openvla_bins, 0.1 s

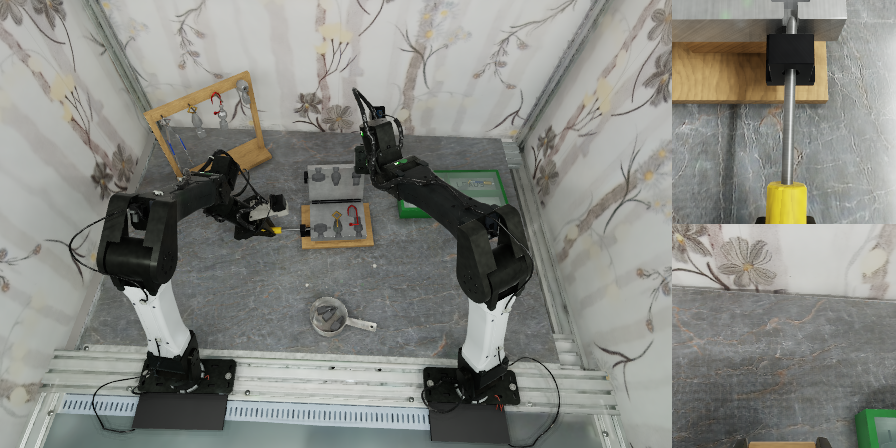R 90 -180 956, -5 -39 92, 100 -4 4, 30. L -167 16 982, 61 39 69, 5 85 -52, 16. Camera 903, 1 -53 -85

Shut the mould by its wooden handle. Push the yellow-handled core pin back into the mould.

129 137 121 123 128 128 0 126 128 128 128 128 128 0
